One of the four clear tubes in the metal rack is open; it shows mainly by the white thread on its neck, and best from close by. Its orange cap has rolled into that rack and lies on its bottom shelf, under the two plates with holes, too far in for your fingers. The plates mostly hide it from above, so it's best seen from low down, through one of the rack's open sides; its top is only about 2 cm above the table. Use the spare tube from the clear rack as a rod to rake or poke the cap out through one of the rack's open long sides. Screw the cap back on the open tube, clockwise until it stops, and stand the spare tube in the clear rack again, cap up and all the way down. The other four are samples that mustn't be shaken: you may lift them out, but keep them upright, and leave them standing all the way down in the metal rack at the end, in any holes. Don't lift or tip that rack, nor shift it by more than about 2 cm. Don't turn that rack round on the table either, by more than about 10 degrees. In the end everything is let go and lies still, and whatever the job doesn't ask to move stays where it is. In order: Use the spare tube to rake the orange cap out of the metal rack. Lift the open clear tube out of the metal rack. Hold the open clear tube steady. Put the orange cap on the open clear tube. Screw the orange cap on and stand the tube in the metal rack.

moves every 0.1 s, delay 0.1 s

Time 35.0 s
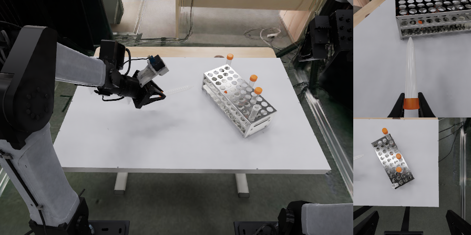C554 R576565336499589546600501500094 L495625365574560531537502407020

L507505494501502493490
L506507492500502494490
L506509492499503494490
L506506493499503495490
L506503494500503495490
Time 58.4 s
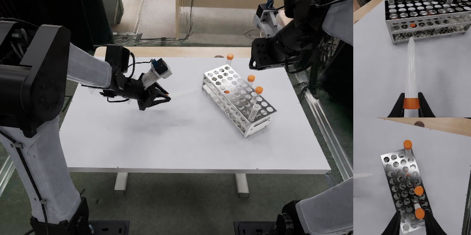C554 R558593363490587548598500520035 L499628365580555523529499404020

L503512513496499511490
L506515515496499511490
L509518512495500511490
L514516508496501509490
L518514508497501507490
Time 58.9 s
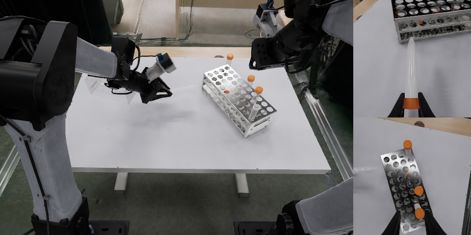C554 R558593363490587548598500520035 L501629372575562522529500404020

L521513507498501505490
L523512508498501504490
L525512509497501503490
L526511510497501503490
L527511510497502503490
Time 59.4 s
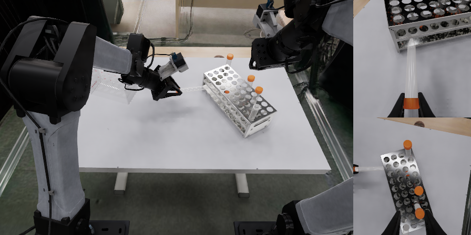C554 R558593363490587548598500520035 L510631375575563519524501403020

L527511509497502503490
L528510510498502503490
L527511509498502503490
L519510506498500503490
L516510505497500503490
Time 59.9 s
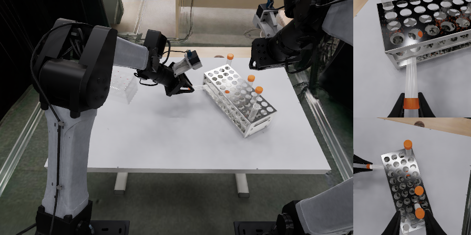C554 R558593363490587548598500520035 L519633379576564515519501402020

L515509505497499503490
L513509505498499503490
L514509503498499503490
L513509501498498503490
L511509502498498502490
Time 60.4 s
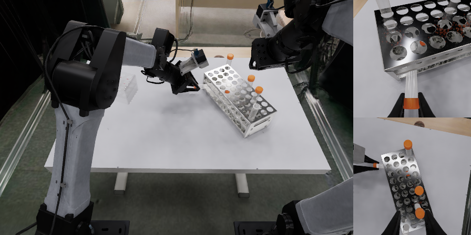C554 R558593363490587548598500520035 L524633381576564514518501402020

L510509502498498502490
L511509504499498502490
L511509504499498502490
L512508503500498503490
L511508503
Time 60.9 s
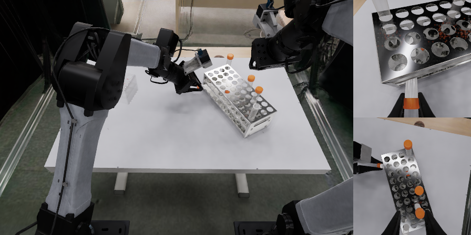C554 R558593363490587548598500520035 L527634381576564513518499402020

L508507504
L506507504
L504508503
L504508503
L504508502
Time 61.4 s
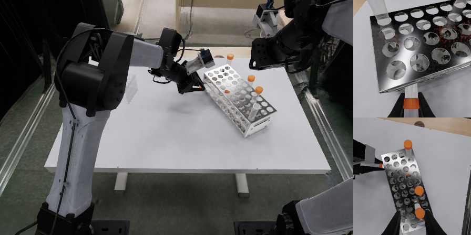C554 R558593363490587548598500520035 L528634382575564514518500402020

L504508502
L503507502
L503503502
L501500503
L500498502
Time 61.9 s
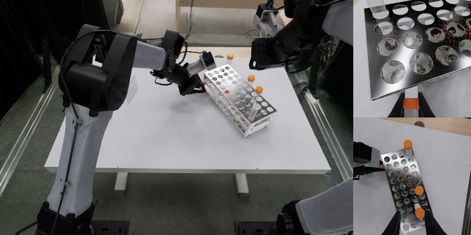C554 R558593363490587548598500520035 L529636382574566514519499402020

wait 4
L501500498499501499490
L502499497
L504500494499502499490
L505500490499503499490
L506501487499506499490
L505501484499508499490
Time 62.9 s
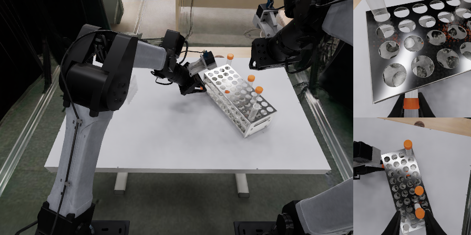C554 R558593363490587548598500520035 L530636382574566514519500402020

L504501483498510499490
L503502482498511500490
L503501483498512500490
L503501484498513499490
L503503484497513499490
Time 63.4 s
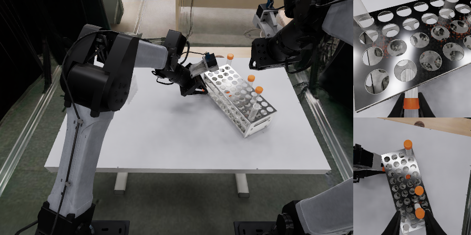C554 R558593363490587548598500520035 L531635379575566509511502401020

L502504483496513499490
L501504483496512500490
L500504483496512500490
L500503483496512500490
L500502483496512499490
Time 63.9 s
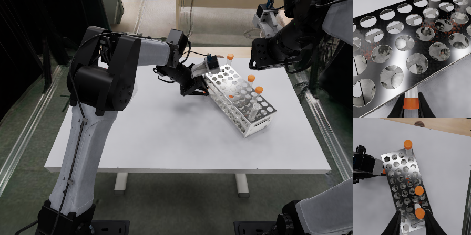C554 R558593363490587548598500520035 L532635377575566500498502400020

L499502483496512499490
L499503483495512499490
L499502483495512499490
L499502483495512499490
L498502482495512499490
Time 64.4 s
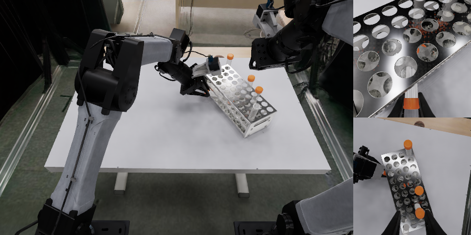C554 R558593363490587548598500520035 L533636376574567492487502401020

L498501483495512499490
L498502482495511499490
L498501481495510499490
L497501479495509499490
L497500480496507498490
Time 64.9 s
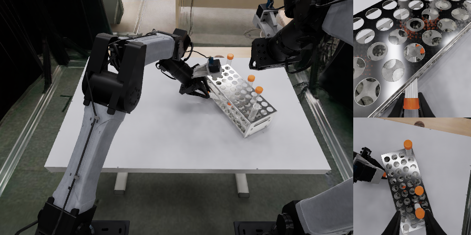C554 R558593363490587548598500520035 L533636374572567484476503403020

L497500479496505498490
L496501477496504498490
L495498474496503499490
L492496475498502501490
L492495475
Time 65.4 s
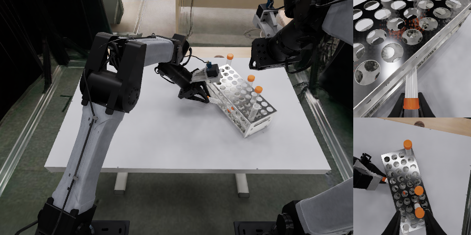C554 R558593363490587548598500520035 L532637369574564480472502404020

L493496476
L493496477
L493496477
L492496476
L491496476498502502490
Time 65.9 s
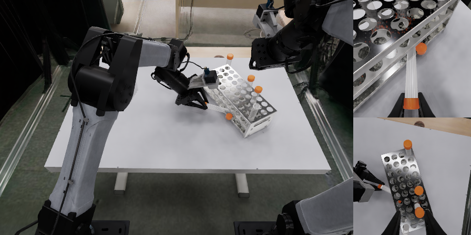C554 R558593363490587548598500520035 L530637362574564479471502404020

L485494476497502502490
L479492475497502503490
L468482478497502503490
L460473483497502502490
L460468494499500501490
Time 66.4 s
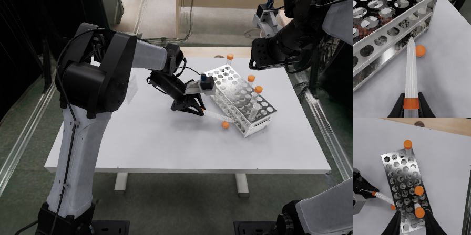C554 R558593363490587548598500520035 L524635355572565476469500405020

L464468498
L479476494
L490483491
L495486490
L496486492
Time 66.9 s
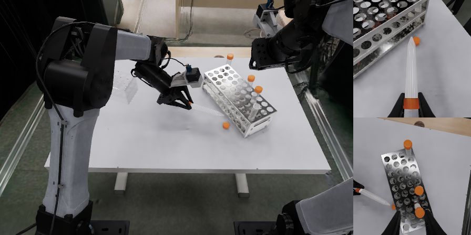C554 R558593363490587548598500520035 L516630357572565478470500404020

L496486493
L496486494
L497487495
L498490497
L498495499
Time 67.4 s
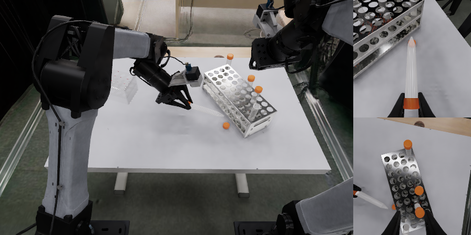C554 R558593363490587548598500520035 L516627355572565476469500405020

hold
L499502500
L500502501
hold
hold
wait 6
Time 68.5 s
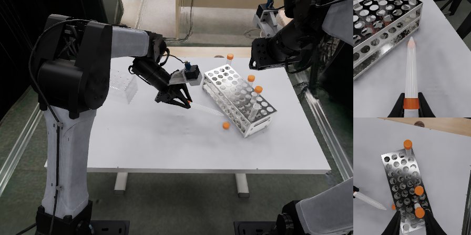C554 R558593363490587548598500520035 L515626355572565477469500405020

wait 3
R500501496501500500500 L493497499501500504490
R501503493502500500500 L486493499503501508490
R501507485503501500500 L476483501507501514490
R501507478505501500500 L468471504511502517490
R501502481506501501500 L470467505512502516490
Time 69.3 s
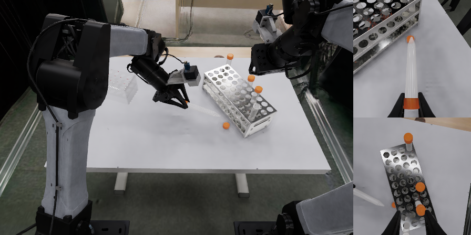C554 R558596359490588547598500520035 L512626356568570478469499405020

R500501481506501501500 L468465507513502517490
R500504481506502501500 L465469506512502519490
R500507481505502501500 L468477504509502518490
R500507478505502501500 L465476507510503519490
R500507478506502501500 L462475509511503520490
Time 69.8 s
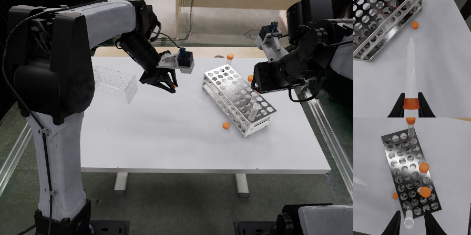C554 R558600349490586550598500519035 L503614361554583489468509406020

R500506481505502501500 L466478507510503517490
R500507480504502501500 L463478508510502519490
R500507480504502501500 L460477508510502520490
R500508482504502501500 L465478508509502518490
R500506485503501500500 L461478510509502519490
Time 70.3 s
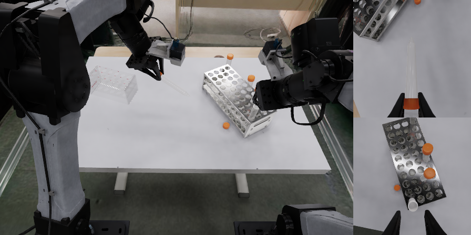C554 R558604339490584553598500518035 L491605367536593502463516408020

R500505490503501500500 L458480510509502521490
R500505493 L463483509508502519490
R501503496 L460486510507501521490
R501501499 L457487512506501523490
L462490511505501520490
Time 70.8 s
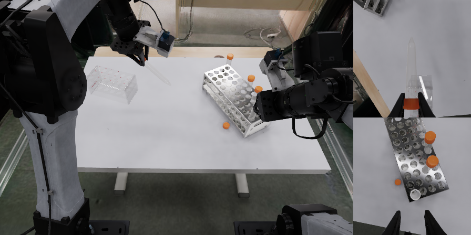C554 R558605336490584554598500518035 L480597372520597512460519411020

L459493513505500521490
L456497513504500523490
L462497512503500521490
L459495515504500522490
L456494516504499524490
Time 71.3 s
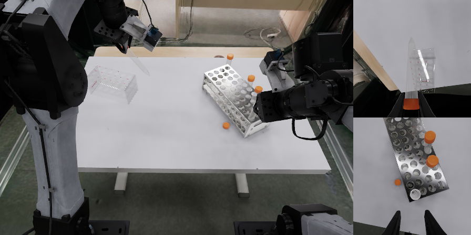C554 R558605335491583555598500517035 L468592378500598522456520412020

L461496513503499521490
L459497516503498523490
L457497517504498524490
L463498516503498521490
L464501515503498521490
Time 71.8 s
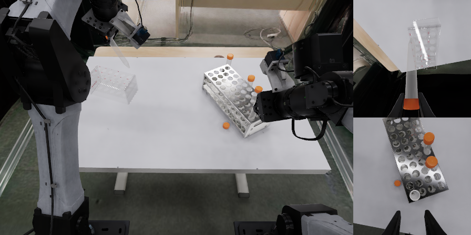C554 R558605336491583556599500517035 L456589384480594528453516413020

L466501517504498520490
L469502517503498519490
L473505514502498516490
L477508512501498514490
L480508511501498513490
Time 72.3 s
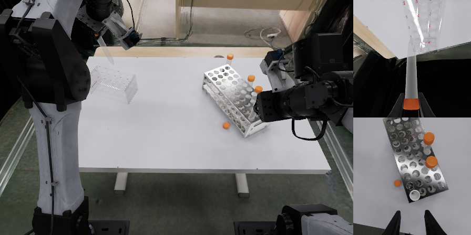C554 R558605336491583556599500517035 L447589388464588531453512413020

L483509509500498511490
L484509508499498510490
L485511507498499509490
L488512505498499508490
L490512504498499507490
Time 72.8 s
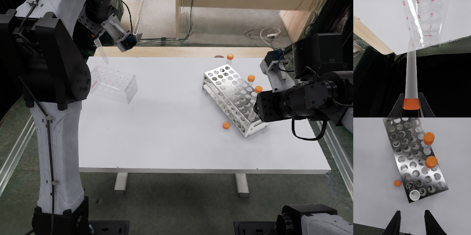C554 R558605336491583556599500517035 L444591391458585531453509412020

L492511503497499506490
L493508503498499505490
L493506503498499505490
L493504501499499505490
L493501501499499505490
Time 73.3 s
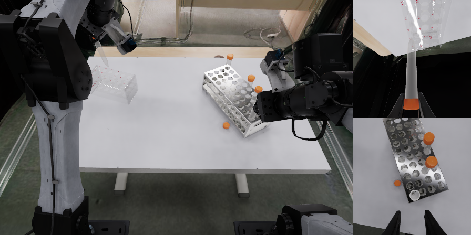C554 R558605336491583556599500517035 L443593391458585530453507412020

L492502501499499505490
L494502501499499504490
L495502500499500503490
L497501500
hold
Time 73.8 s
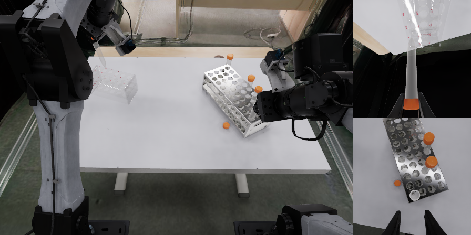C554 R558605336491583556599500517035 L442594392454584529453505412020

hold
hold
hold
hold
R500502503499500501500 L500501500500500500509
R499504506498500501500 L499501500
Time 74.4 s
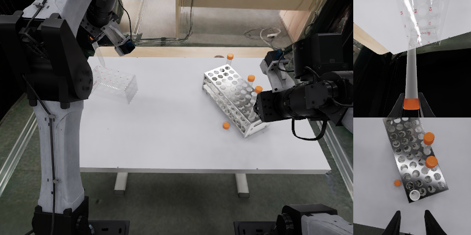C554 R558605336491583556599500517035 L442594392454584529453504412020

R499508513495500501495 L498503500
R500510519494500502495 L497504501499499500500
R500506522496500502500 L498506502
R500501522 L499507504499499500500
R498499518502499502500 L500513505
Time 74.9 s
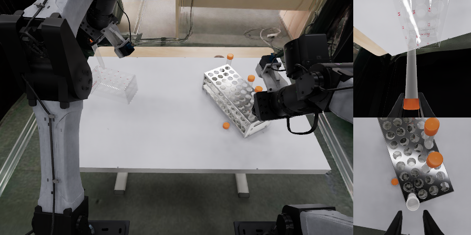C554 R559611338492588547599501516030 L441596392453584527453503412020

R497500515503499502500 L501517506
R497500512502499502500 L501517505
R497500509502499502500 L501517504500500500500
R497500507 L500517503
R497500506 L501513503
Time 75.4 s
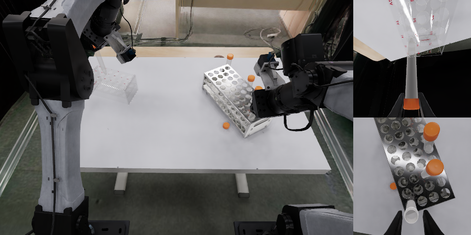C554 R559612341491587548599501516030 L441603393453585525453500412020

R497500505 L501509503503500500500
R497500504 L501505502504500500500
R497501504 L501501502504500500500
R497501504 L501496502505500500500
R498500504 L501493502505501499500
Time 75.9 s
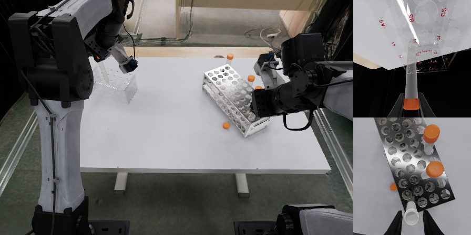C554 R559612342491587548599502516030 L441612393452585523453498412020

R499499503 L502495501504501499500
R500498502 L502496501503500499500
R500497502 L502496501
R500498501 L502495500
R500498501 L502497500
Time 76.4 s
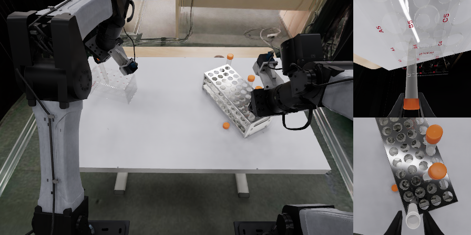C554 R558613342489587548599503516030 L440614393452584525453499412020

R500498501 L502500499501500499500
R500498501 L502500499
R500498501 L503500498
R500498501 L503500498
R500498501 L503500498
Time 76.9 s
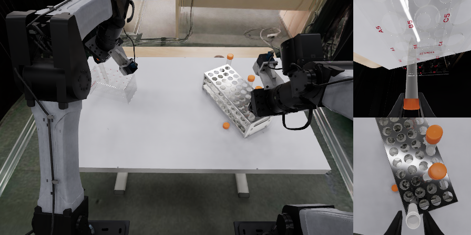C554 R558613342489587548599503516030 L440614393451584525453500412020

L503500498
L503500498
L503500498
L503499498
L502499498
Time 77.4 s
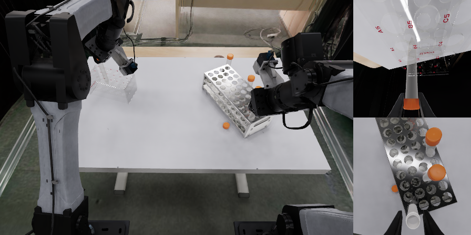C554 R558612342489587548599503516030 L440614393451584526453500412020

L502499499
L502499499
L502499499
L502499499
R501500500500500500495 L502499499500500499520
R501500500500500500495 L502499499500500499520
R500500500500500500490 L501498500500500500512
R500500500500500500490 L499497501
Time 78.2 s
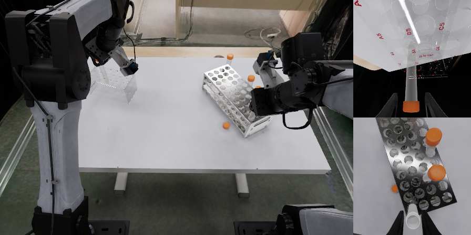C554 R558612342489587548599503517023 L441614392454585524453500412039

R500500500500500500490 L498496502
R500500500500500500491 L498496502
R500501500500500500492 L498496503
R500501500500500500493 L498496503
R500501500500500500495 L498496503
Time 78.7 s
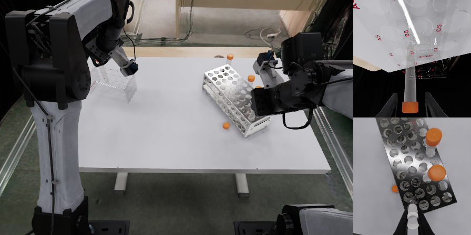C554 R558612342489587548599503517015 L441614392454585524453499412039

R500500500500500500505 L499497502
L499499501
hold
L500495498499500500500
L501489495498500499500
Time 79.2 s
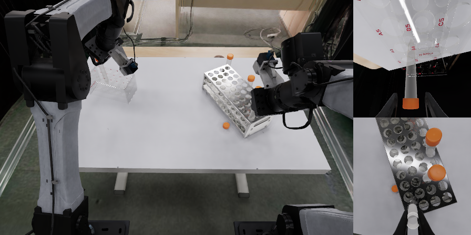C554 R558612342489587548599503517015 L441614392453584525453500412039

L504481493498500495500
L508477491498499492500
R500497498499500500500 L514484486497498484500
R500494496 L518493482497496477500
R501486496498500500500 L520502477496495472500
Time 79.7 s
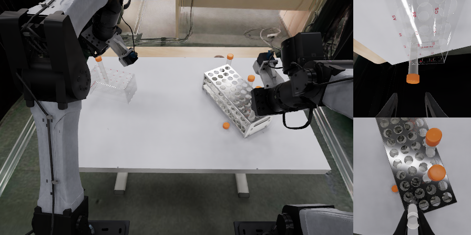C554 R558612342489587548599503517015 L443605392458587526454504411039

R501479496 L521502476497495470500
R501473496 L522501475498495469500
R501472496 L524501475498495468500
R501471494496500500500 L525502477498495468500
R501470493496500500500 L526502480498495468500
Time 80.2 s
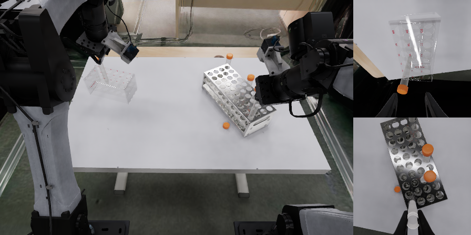C554 R558602344489586549599503517015 L448605383486597521464514408039

R500469493496501500500 L526501481499495467500
R500471492495501500500 L527500481499495467500
R489478493496499500500 L527499481500495467500
R479485495497497500500 L528497482501495467500
R466496494497494500500 L527496483501496467500
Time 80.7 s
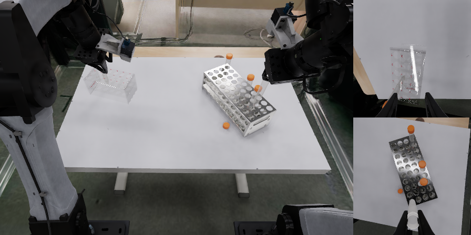C554 R557586346489585552598502518015 L454606374517597517478521405039

R459502496498492500500 L527495485501496467500
R470504497498495500500 L522494491501497474500
R471503499499496500500 L522494490501497474500
R468501501501496500500 L523493488501497473500
R471500502501496500500 L519494488501497477500
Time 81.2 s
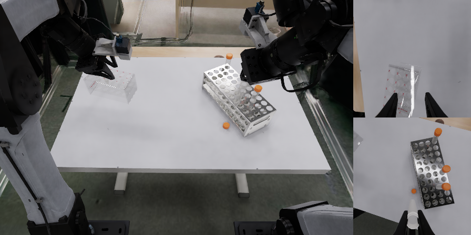C554 R543586344482586548595503530015 L460606369543588518491525404039

R468499503502495500500 L519492488501497475500
R466498504503495500500 L520492487502497473500
R470498504503496500500 L517493488501497476500
R467498504503495501500 L517492488501497475500
R465497505503495501500 L519490489502497473500
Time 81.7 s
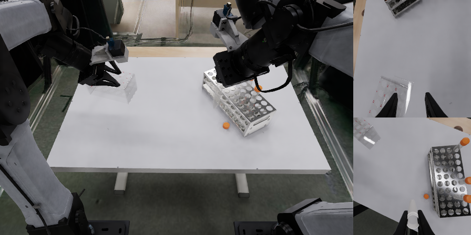C554 R529587344477585547591503540015 L464606363561577520502524403039

R470497504502496500500 L517491489502497477500
R466498504502495500500 L517490488502497475500
R465499503503494500500 L518488488502496473500
R470499503503495500500 L515489489502497476500
R467499502503494501500 L515488489502497475500
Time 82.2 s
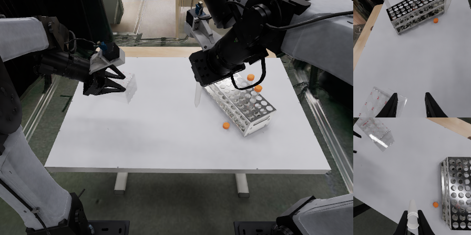C554 R516587344472585545587502550015 L468607358576561523512521403039

R464498504503494501500 L516487489503496473500
R469497504502495501500 L513488489502497476500
R465499503502494501500 L513486490503497475500
R463499502502494500500 L513483492504496473500
R468499501502495500500 L511486491503497476500
